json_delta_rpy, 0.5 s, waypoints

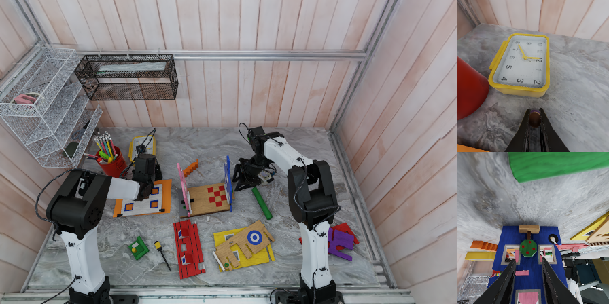R 374 -101 86, -11 53 -84, -98 -19 1, 37. L 491 254 33, 80 20 -57, 25 -97 1, 15. Camera -124 -62 877, 64 -1 -77, -1 -100 0

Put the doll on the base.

{"right": {"position": {"x": 1.0, "y": 0.2, "z": 0.9}, "rotation": {"roll": 0.2, "pitch": 0.0, "yaw": -0.7}, "grip": 0.39}, "left": {"position": {"x": -10.0, "y": 0.1, "z": 40.0}, "rotation": {"roll": 0.3, "pitch": 0.9, "yaw": 0.1}, "grip": 0.00}}
